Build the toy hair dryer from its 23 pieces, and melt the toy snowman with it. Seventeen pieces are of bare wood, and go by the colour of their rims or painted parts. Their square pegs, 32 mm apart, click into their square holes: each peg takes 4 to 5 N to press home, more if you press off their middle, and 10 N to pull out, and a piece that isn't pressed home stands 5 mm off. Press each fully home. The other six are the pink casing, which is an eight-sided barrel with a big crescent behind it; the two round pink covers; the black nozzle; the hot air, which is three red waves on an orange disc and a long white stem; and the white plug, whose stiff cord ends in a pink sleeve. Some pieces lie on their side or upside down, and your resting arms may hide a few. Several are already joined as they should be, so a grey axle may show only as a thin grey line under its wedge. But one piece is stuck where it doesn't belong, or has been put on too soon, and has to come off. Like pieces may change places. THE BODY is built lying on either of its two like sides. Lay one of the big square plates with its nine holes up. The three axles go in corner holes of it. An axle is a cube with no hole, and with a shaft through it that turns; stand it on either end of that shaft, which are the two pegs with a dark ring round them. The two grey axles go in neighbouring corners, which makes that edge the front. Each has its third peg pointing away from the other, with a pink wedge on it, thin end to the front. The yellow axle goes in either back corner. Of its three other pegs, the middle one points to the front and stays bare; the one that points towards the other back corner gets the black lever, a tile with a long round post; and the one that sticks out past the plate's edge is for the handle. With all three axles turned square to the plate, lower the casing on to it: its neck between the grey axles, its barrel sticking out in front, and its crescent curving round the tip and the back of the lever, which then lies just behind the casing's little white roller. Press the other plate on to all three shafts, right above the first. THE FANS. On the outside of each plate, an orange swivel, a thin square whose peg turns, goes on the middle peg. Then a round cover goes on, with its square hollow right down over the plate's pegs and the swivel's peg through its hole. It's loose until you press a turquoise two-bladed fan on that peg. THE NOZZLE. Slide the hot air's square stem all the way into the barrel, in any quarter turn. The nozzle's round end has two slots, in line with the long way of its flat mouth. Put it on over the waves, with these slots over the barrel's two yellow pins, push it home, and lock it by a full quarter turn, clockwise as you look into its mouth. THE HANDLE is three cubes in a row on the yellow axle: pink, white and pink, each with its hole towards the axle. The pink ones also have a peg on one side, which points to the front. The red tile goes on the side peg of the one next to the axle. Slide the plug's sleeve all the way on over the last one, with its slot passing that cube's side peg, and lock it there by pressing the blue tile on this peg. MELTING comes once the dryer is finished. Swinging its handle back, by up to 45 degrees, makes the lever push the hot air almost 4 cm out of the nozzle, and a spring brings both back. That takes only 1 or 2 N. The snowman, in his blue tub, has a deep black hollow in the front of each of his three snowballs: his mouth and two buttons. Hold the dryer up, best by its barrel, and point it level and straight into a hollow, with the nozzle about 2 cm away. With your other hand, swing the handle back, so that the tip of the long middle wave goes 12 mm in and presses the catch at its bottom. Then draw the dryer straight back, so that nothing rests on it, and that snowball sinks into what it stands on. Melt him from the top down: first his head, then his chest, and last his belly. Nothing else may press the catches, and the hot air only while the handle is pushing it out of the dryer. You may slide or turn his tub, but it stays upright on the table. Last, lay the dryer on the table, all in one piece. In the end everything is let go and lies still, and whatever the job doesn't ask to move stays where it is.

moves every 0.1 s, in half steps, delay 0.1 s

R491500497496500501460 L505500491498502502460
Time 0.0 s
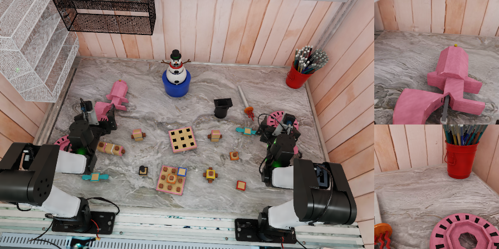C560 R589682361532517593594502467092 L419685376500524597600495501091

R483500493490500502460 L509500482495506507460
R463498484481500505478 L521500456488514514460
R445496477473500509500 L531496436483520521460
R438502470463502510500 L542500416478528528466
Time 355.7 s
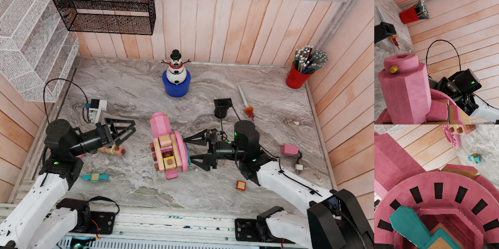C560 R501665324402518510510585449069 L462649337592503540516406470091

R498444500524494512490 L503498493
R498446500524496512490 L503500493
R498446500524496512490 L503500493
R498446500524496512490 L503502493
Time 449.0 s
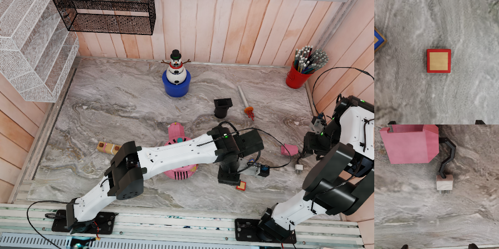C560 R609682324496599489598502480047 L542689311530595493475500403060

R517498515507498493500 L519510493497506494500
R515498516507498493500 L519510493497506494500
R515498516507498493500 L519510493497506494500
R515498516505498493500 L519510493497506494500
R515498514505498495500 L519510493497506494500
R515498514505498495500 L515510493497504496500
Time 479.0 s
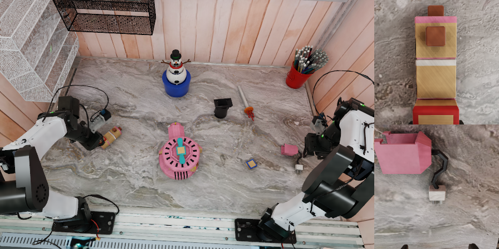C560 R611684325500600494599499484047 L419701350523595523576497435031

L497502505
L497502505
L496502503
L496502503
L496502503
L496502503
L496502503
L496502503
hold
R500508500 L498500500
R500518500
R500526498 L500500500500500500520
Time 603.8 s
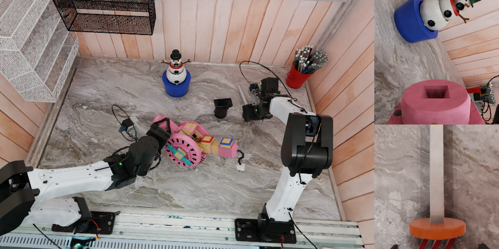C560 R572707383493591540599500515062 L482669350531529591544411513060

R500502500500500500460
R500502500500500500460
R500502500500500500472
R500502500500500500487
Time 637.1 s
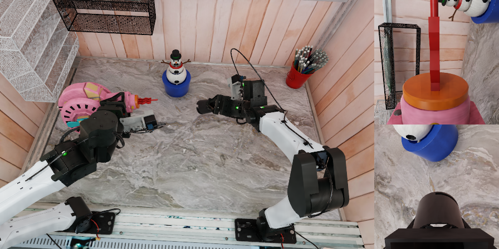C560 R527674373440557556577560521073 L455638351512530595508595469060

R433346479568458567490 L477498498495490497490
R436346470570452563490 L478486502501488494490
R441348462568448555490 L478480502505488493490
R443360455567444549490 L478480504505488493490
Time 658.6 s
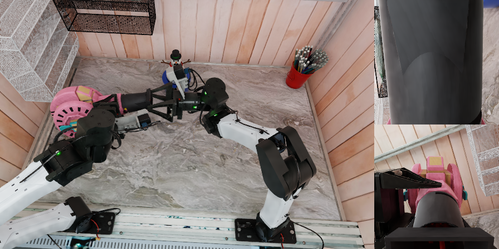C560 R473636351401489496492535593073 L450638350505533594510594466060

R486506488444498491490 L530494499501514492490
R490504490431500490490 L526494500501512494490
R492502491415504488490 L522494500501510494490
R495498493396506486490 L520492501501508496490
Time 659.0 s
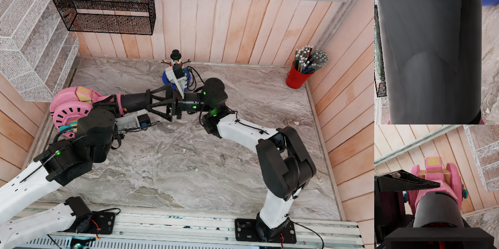C560 R473637351401490497493541591073 L449639350505534594510593465060

R495498495378506485490 L520492501503510495490
R495502495359506484490 L520494501504510497490
R495506497345506482490 L521496502504508497490
R498510498365506483490 L521498502504510501490
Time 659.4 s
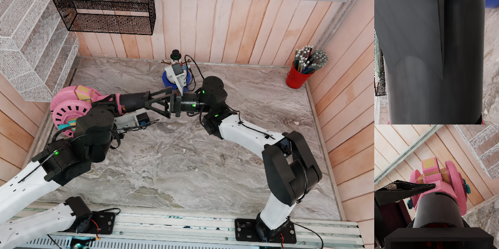C560 R472636351400494503498570572073 L449638350505534594512593465060

R500510498390506487490 L522500500502510500490
R499508496402504486490 L524498500502512498490
R501508494407504488490 L524500500502512498490
R501506494410504487490 L524498500502512498490
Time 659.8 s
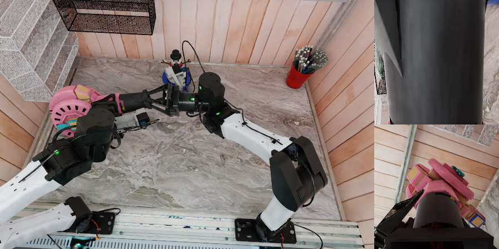C560 R472636351400504508505598522073 L449638350503534594511593466060

R503506491415504488490 L526498500502512498490
R503506491417504488490 L526498500501512496490
R503506491425502489490 L528498497503514495490
R503504491429502490490 L528498497503514495490
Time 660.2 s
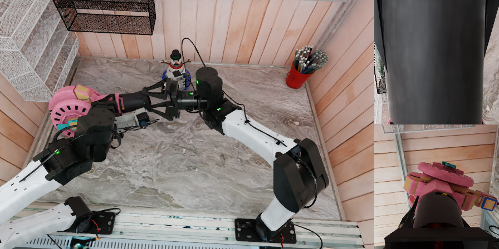C560 R472636351401511508510599488073 L449638350503534594511593466060

R505504493440504492490 L524498498502512498490
R508506497448504493490 L520500499502510498490
R508504499463504496490 L514500498502508500490
R509504503477502496490 L510500498502506500490
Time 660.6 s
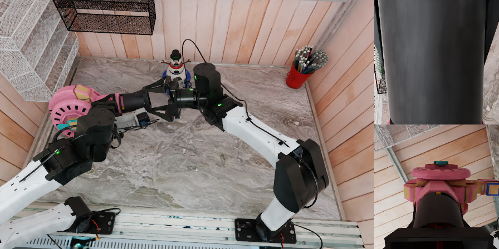C560 R472636351402516507512591461073 L449638350503534594511593466060

R509504503486502498490 L510500498
R509502503486502498490 L510500498502506500490
R509504503486502498490 L510500498502506500490
R509504503486502498490 L510500498502506500490
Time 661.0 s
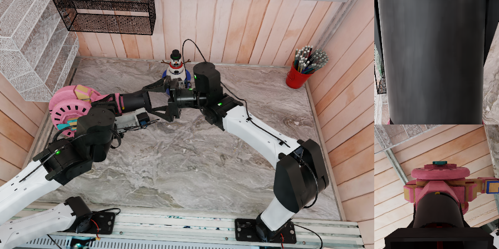C560 R472636351402517507513591460073 L449638350503534594511593466060

R509504503486502498490 L510500498
R509504503486502498490 L510500498
R509504503486502498490 L510500498
R508504501486502498490 L510500498
R508504501486502498490 L510500498
R508502501486502498490 L510500498
R509502503486502500490 L508498499
R506500501486502500490 L508498499
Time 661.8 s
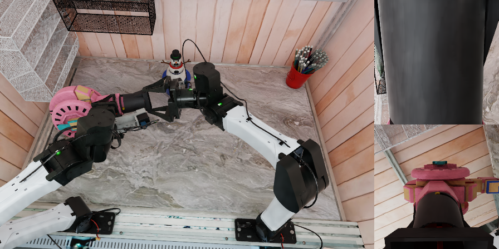C560 R472637351402517507513591461073 L449639350503534594511593466060

R506500501486502500490 L508496499
R508500501486502500490 L508496499
R506500501490502500490 L508496499
R504500501494500499490 L508496499
R502500502496500501490 L508496499
R502500502500500500490 L508496499
R502500502500500500519 L508498499
R502500502500500500519 L508498499
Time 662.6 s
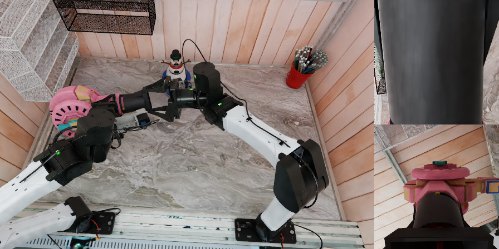C560 R472637351402517507513591460075 L449639350504534594511594466060

R503498504502500502514 L504498499
R506488513513502504500 L476504504498486500490
R509484517517502505500 L459508507498478502490
R509484519519502505500 L455508508498476502490
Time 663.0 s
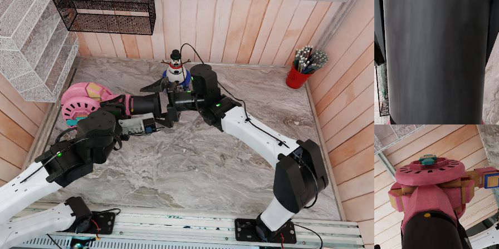C560 R471639349402520504516587453090 L457637349517532593508594466060

R517482517519502507500 L455510508496476503490
R523478518521502506500 L455508508496476503490
R544476517521502506500 L455508508496474503490
R561472514521502506500 L453508508498474502490
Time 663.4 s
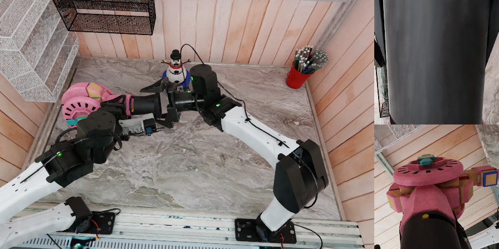C560 R471639349402521503517586451090 L457637349518532593507594466060

R581468510523502506500 L453508508498474502490
R592460506528502507500 L453508508498474502490
R584456506543496505500 L455508512495474497490
R572462508555490501500 L460510513492474491490
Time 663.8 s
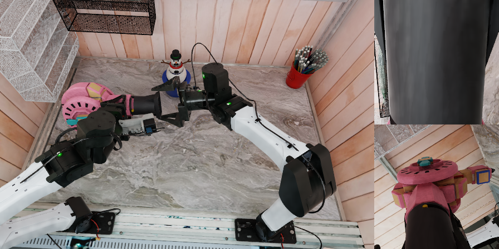C560 R482638350402521505516586451090 L457637349518532593507594466060

R560472516576484493500 L471508519483476472490
R555472525593480488500 L486508525474478456490
R555472535613474483460 L503502530464480433490
R558486543620470479460 L518494531457482414490
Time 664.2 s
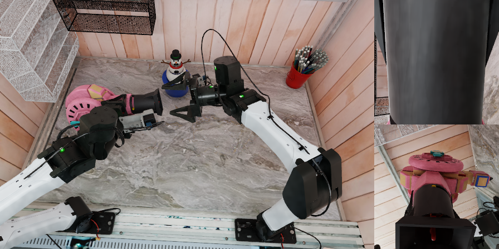C560 R488635351403524504523594474081 L458640351519538591519589459060

R560504544621470475460 L526490534452484401490
R562512542623468473460 L532492533447486393490
R559510534615470474466 L536494532444488390490
R553504536607474475486 L542490531444488386490
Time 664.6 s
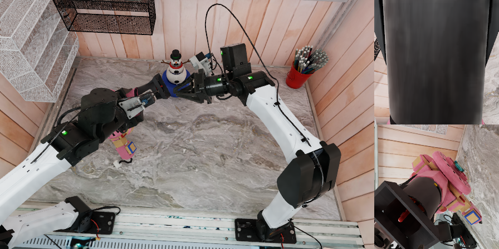C560 R494634357406533505534591524016 L464641357535546581552562442060

R544504531586480481500 L549484534443488384490
R536502530569486486500 L553476537443486384490
R529502527549490491500 L556482541436486387490
R525500526538496495500 L556496543426488391490
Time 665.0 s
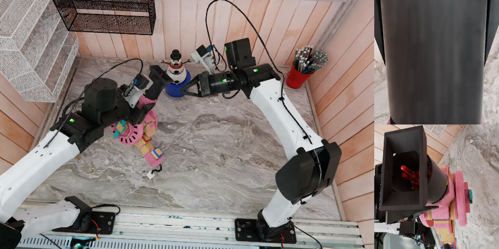C560 R498634358408540507537576554007 L472645361555547569572515432060

R521494527530498499500 L554516543416490399490
R521492527527500501500 L554530541406494405490
R521492525525500502500 L555536539399496408490
R521492525525500502500 L557536537395498411490
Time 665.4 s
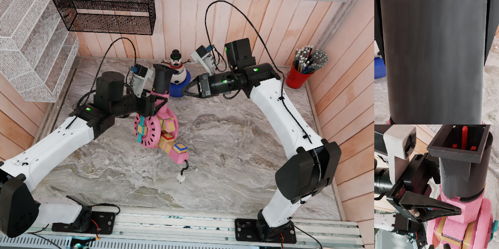C560 R498635358409541507537573558007 L481654368572544553569462438060

R519492525525500502500 L557532537393500411490
R519492525523500502500 L557524537393502411490
R519492525523500502500 L549512534401502418490
R519492525523500502500 L542502529408502425490
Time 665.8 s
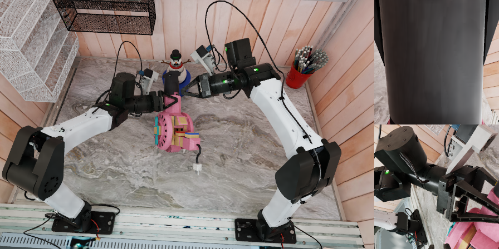C560 R498635358409541507537572558007 L491667373587536534547419464060

R519492525523500502500 L528484522425502440490
R519492525523500502500 L515474516437502452490
R519492525523500502500 L502468512452500468490
R516492522521500502500 L496470511459498477490
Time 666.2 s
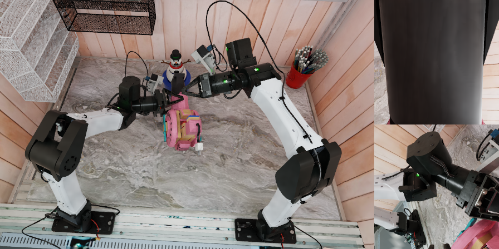C560 R500635360409540509537571560007 L497670375595520524524404486060

R507492515516500501500 L490480512463498486490
R501496506510498500500 L488488514464496490490
R498498502506498501500 L486494515464494492490
L484498515464494494490
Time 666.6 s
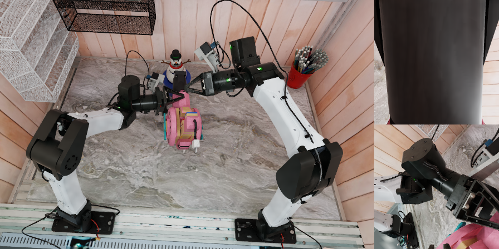C560 R501634361409540511537568564007 L498667375596517522520403486060

L484500515464492494490
L484502515464492494490
L485502517464492494490
L484504515464492494490
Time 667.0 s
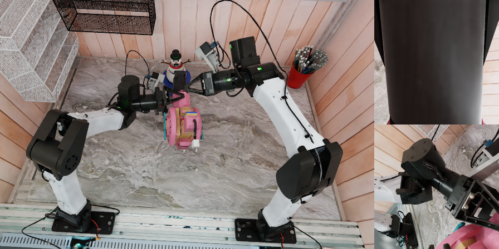C560 R501634362409539511537567564007 L498667375596516522519403485060

L484504515463492496490
L484506515463492496490
L484506515463492496490
L484506515463492496490
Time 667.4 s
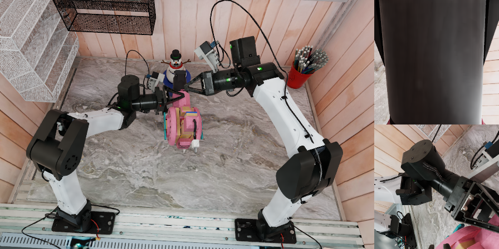C560 R501634362409539511536566565007 L498667375596516522519403485060

R498502514 L482506538463496496490
R495502531498502500500 L478506559461500497490
R492500546 L475506577461502497490
R492494550500504500500 L469512580459502499490
R498490533 L472518551458502501490
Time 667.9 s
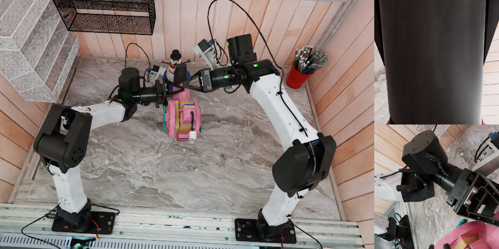C560 R499635368409539511537566566007 L497665385597514519517403483060

R503490516 L479520522456500502490
R505492505 L484520501456500502490
R505492503 L487516498457500499490
R505492503 L486514500457498499490
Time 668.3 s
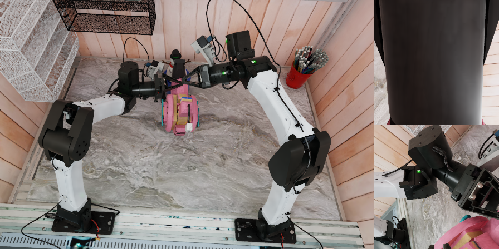C560 R499635369409539512536566566007 L496666388597515518518403483060

R505492503 L486512502459496499490
R505492503 L487512504459496499490
R505492503 L487512504459496499490
R505492503 L487512504459496499490
R505492503 L485512505459496499490
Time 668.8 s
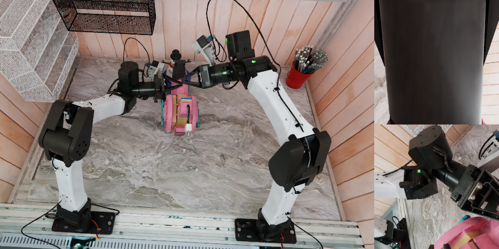C560 R499635369409539512536566566007 L497666387597515517517403483060

R503496504 L487512504459496499490
L487512506460496501490
R500504502 L485512507462494501490
R500504502 L485512507462494501490
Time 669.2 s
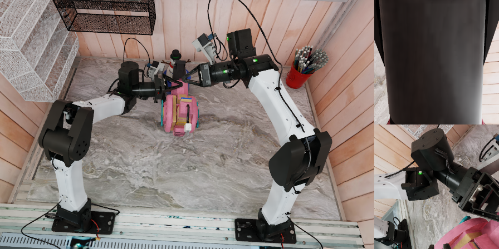C560 R499634369409539512537566566007 L497666387598515516517403485060

R500504502 L485512507463494498490
R500504502 L485512507463494498490
R500504502 L487512506463494498490
R500504502 L485512507464494500490
R500504502 L485512507464494500490
R500504502 L485512507464494500490
R500504502 L485512507463494498490
L485510507463494498490
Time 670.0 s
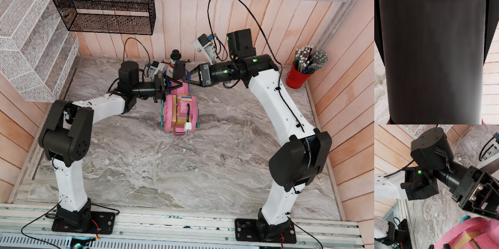C560 R499634369409539513537566565007 L497666387598515516518403485060

L485510507463494498490
L485510507465494500490
L487510506465494500490
L485510507465494500490
L485510507465494500490
L485510507465494500490
L485510507465494500490
L485510507465494500490
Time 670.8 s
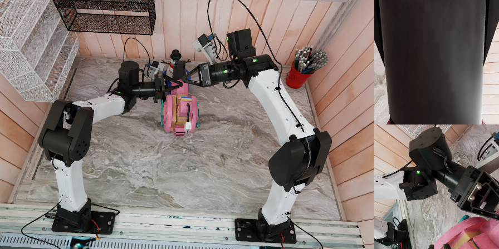C560 R499634370409539513538566565007 L497666387597515516518403486060

L487510506465494498490
L490506504471496499490
L498506500477498498490
L502506498482500499490
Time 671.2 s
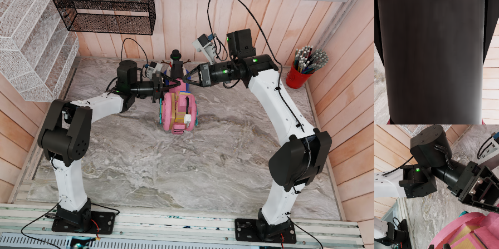C560 R499634370409539513538566565007 L495667388597517517518402494060

L501504496482500499490
L501504496484500499490
L501506496484500499490
L501504496484500499490
